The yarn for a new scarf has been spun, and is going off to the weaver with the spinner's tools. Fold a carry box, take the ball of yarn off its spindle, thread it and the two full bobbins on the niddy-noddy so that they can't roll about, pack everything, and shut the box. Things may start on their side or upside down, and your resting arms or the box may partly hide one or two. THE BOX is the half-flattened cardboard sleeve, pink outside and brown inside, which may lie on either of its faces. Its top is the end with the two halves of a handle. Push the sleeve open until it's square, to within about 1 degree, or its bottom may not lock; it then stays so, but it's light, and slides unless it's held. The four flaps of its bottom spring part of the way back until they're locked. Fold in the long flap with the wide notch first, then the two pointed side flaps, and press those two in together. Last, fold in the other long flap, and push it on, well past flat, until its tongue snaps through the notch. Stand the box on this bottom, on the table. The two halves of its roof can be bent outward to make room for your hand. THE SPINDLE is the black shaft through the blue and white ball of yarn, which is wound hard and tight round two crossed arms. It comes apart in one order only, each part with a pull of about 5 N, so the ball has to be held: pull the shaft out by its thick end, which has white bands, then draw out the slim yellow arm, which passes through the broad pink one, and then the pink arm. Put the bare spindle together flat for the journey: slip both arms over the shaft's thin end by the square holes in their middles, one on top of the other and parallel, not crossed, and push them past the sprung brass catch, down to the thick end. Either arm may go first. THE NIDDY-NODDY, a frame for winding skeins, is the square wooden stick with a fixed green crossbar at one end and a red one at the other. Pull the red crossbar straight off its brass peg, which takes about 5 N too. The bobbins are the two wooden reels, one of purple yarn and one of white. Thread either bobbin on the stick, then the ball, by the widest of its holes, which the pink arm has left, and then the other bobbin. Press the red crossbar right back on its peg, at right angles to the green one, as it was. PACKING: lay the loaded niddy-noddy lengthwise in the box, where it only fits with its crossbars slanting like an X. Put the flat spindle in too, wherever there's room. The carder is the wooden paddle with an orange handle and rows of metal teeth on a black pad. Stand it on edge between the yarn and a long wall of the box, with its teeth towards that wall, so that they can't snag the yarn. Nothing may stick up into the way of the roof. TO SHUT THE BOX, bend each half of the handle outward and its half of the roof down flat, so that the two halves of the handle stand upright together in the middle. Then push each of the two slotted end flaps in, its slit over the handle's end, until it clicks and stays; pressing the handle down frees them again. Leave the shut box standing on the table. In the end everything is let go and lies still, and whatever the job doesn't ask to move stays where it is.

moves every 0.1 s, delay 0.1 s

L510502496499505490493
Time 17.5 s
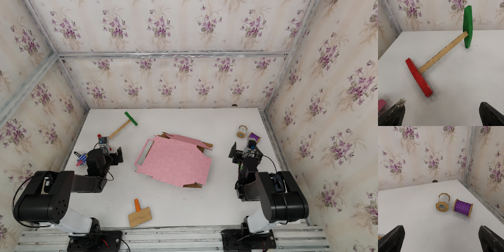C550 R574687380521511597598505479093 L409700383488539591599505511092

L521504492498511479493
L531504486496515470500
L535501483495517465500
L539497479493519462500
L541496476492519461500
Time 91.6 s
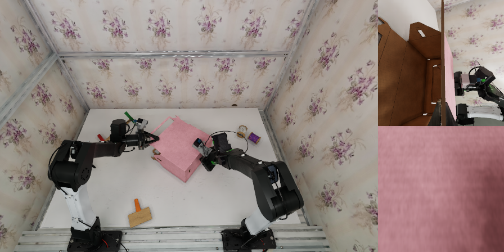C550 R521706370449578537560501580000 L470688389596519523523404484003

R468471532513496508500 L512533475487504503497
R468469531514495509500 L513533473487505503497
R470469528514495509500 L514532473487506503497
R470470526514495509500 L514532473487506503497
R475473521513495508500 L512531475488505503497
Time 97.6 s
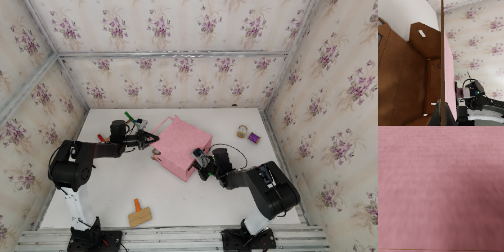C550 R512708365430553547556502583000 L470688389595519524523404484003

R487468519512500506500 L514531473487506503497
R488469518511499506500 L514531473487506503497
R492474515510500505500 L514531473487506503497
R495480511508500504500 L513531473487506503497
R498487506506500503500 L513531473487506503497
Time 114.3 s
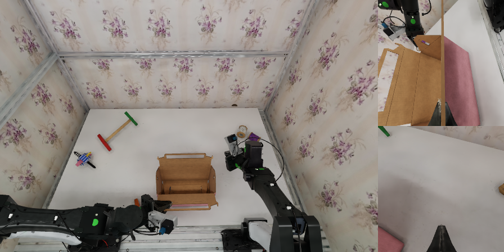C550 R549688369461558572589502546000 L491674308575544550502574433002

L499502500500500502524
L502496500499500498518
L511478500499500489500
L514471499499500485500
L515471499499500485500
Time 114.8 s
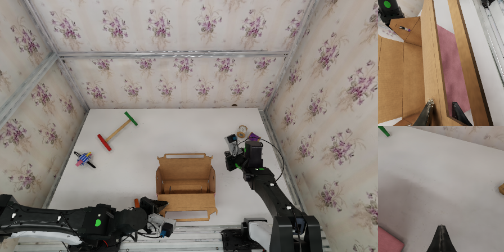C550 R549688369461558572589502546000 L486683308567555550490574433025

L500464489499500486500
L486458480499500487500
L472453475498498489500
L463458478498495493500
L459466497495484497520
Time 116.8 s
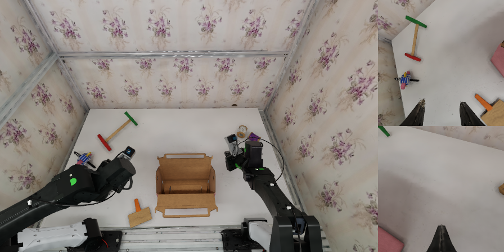C550 R549688369461558572589502546000 L440661338489572568587540472044

L471504540499466481500
L468505540500465482500
L463505539501466482500
L459505538502466482500
L457507537504467483500
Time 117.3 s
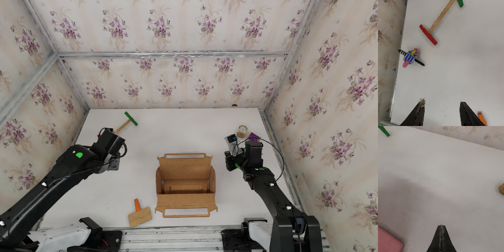C550 R549688369461558572589502546000 L421666350470580552595524518044

L457508537505469484500
L459513540505471486500
L459516543506472487500
L458520544507474489500
L456523544508474490500
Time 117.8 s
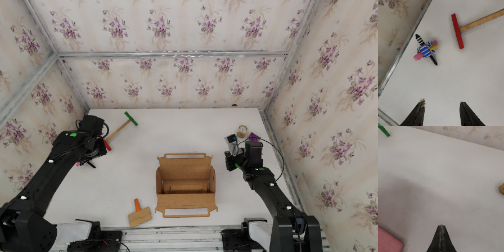C550 R549688369461558572589502546000 L401674361463586535582512556044

L451525540508475491500
L447526538509475492500
L442529533509475492500
L439531529509474493500
L458519524509482495500
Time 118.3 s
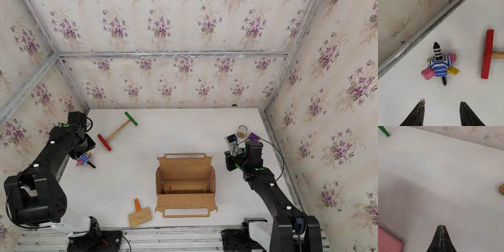C550 R549688369461558572589502546000 L379688369462590522558505582044

L478507520509491498500
L494496518508497500500
L498493516507499501500
L498494513506499501500
L498495513505500501500
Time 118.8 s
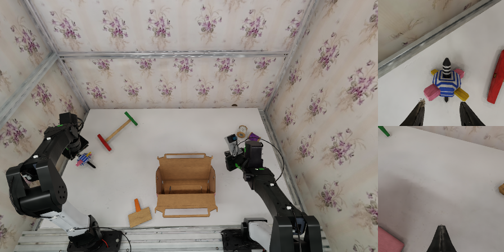C550 R549688369461558572589502546000 L374691371462590522550500587044

L499496511504500501500
L499498508
L500501504
L500503500
L500503499
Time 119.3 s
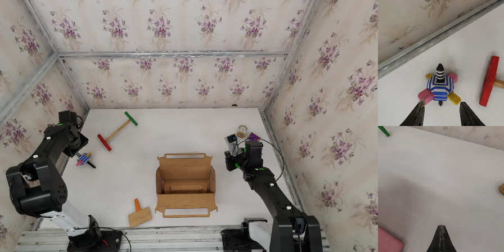C550 R549688369461558572589502546000 L373690374461588526550497587044

hold
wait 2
L494514502502501501500
L487526505505501502500
L487528504504501502500
L485529505503502502500
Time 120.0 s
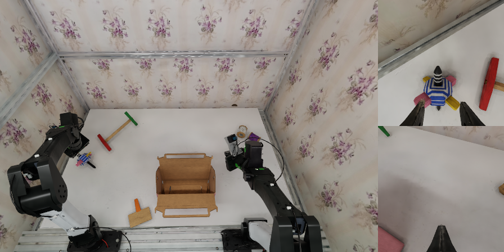C550 R549688369461558572589502546000 L372695375461588528550495586044

L484523508504502502500
L485520506504502502500
L487520505502502501500
L489517504
L490516504
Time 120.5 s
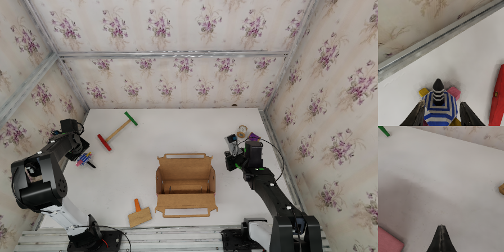C550 R549688369461558572589502546000 L368702378460586532551492586044

L493513500
L494512498
L494512497
L493514497
L493515496
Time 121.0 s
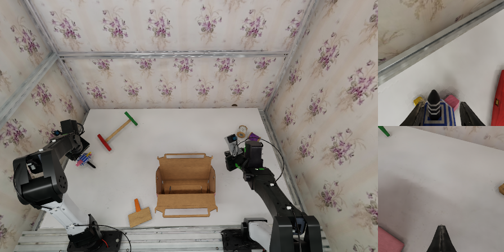C550 R549688369461558572589502546000 L366705380459585533552491585044

L493515496
L494512496
L496510495
L497508494
L497507493
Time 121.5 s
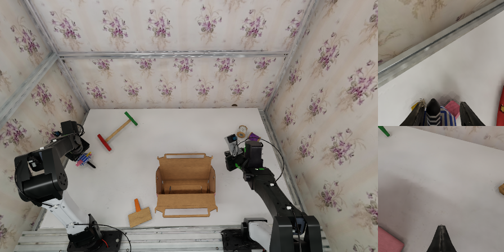C550 R549688369461558572589502546000 L365707381459585533552491585044

L497507493
L497507492
L498506493
L499504496
hold
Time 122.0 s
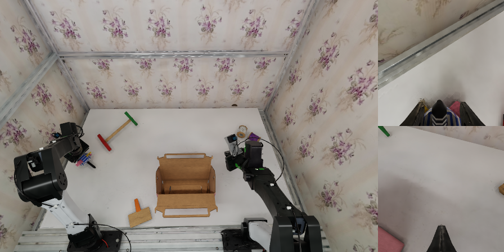C550 R549688369461558572589502546000 L364709379460586532552493585044

hold
hold
hold
hold
L500500499500500500460
L500500500500500500460
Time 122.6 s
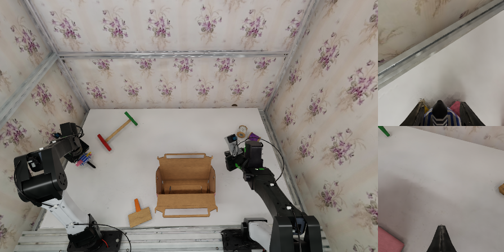C550 R549688369461558572589502546000 L364709379460586532552493585025

L500500500501500500475
L500499500501500500485
L500499500500500500485
L500499500500500501485
R495485507505491496540 L502485499
R490470514511482491540 L504470499501500500490
R486455520517475486540 L513461506504500497490
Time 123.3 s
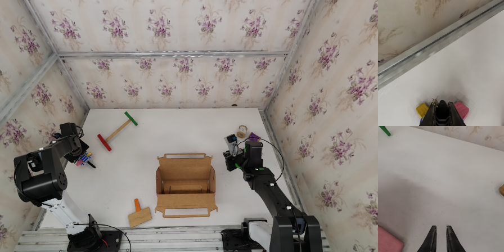C550 R548686370459557571586498551039 L365709379460586531552493585015

R484448522521471484540 L521452515508500495490
R484450517522470483540 L535452531514501490490
R484454513522470483522 L550457541518502485490
R482459511521472483506 L560462543519503481490
R480462510520473484500 L564464542519503478490
